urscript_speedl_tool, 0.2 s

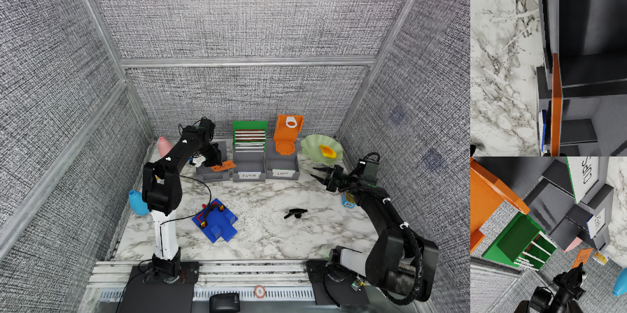R 320 653 481, -65 37 67, -33 65 -68, 24. L -80 702 573, 38 91 15, -6 -14 99, 4. Camera 856, -1 75 66, 100 2 0

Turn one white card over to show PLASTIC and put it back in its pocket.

speedl(in_tool([0.000, 0.000, 0.000, 0.00, 0.00, 0.00]), a=5) # right
rq_move(187) # right
speedl(in_tool([0.058, 0.005, -0.005, 0.06, 0.05, -0.12]), a=5) # left
rq_move(255) # left
